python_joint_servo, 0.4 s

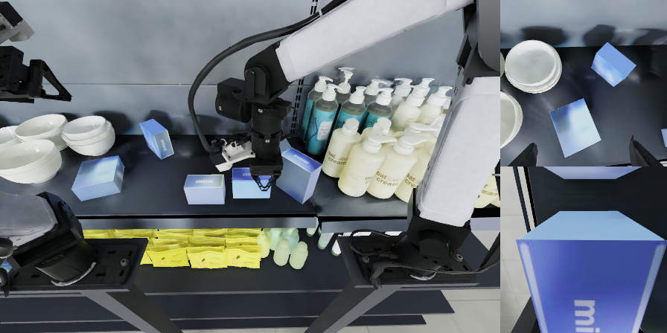R joints 57 104 72 -58 0 -33, 172 -40 61, 0 0 -100, 100 1 0, 39. L joints 38 53 62 -68 29 33, 214 376 244, 66 -10 -74, -7 -99 7, 71. Camera -165 3 404, 75 -2 -66, -2 -100 1
right.servo_j([1.000, 1.814, 1.251, -1.020, 0.007, -0.575])
right.gripper.move(0.039)
left.servo_j([0.667, 0.924, 1.075, -1.182, 0.514, 0.574])
left.gripper.move(0.071)

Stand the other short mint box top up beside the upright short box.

right.servo_j([1.012, 1.859, 1.263, -0.987, 0.007, -0.554])
right.gripper.move(0.035)
left.gripper.move(0.072)
